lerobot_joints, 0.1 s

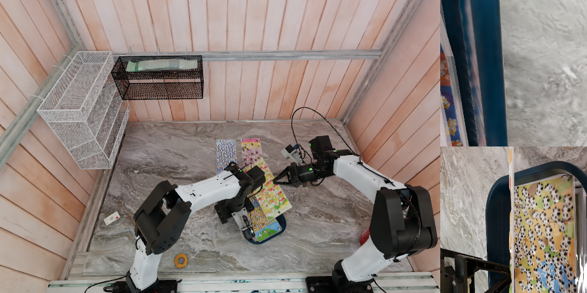R joints 5 95 64 -45 -55 3, 314 -137 152, 7 83 -55, 21 -55 -81, 2. L joints -52 113 86 -63 0 104, 227 18 64, -1 2 -100, -41 91 3, 74. Camera -108 68 874, 63 -1 -78, -2 -100 -1
{"right_j1.pos": 5.4, "right_j2.pos": 95.0, "right_j3.pos": 64.5, "right_j4.pos": -44.7, "right_j5.pos": -55.2, "right_j6.pos": 2.9, "right_grip.pos": 2, "left_j1.pos": -51.9, "left_j2.pos": 113.3, "left_j3.pos": 85.7, "left_j4.pos": -63.2, "left_j5.pos": -0.4, "left_j6.pos": 104.1, "left_grip.pos": 82}

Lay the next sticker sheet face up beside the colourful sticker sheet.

{"right_j1.pos": 2.4, "right_j2.pos": 101.4, "right_j3.pos": 69.7, "right_j4.pos": -45.0, "right_j5.pos": -55.0, "right_j6.pos": 3.6, "right_grip.pos": 0, "left_j1.pos": -51.9, "left_j2.pos": 112.5, "left_j3.pos": 85.4, "left_j4.pos": -63.3, "left_j5.pos": -0.6, "left_j6.pos": 104.2, "left_grip.pos": 82}
